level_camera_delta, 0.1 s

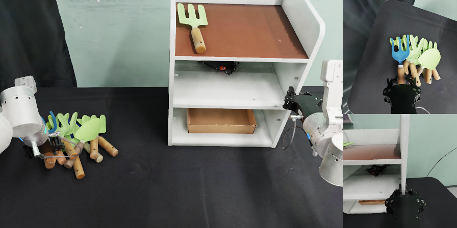R 324 502 567, 1 21 98, 100 0 -1, 11. L -308 656 480, -14 93 33, 92 0 40, 23. Camera 719, 2 72 69, 100 -3 0

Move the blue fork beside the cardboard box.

R500500500500500500489 L500474500500500500477
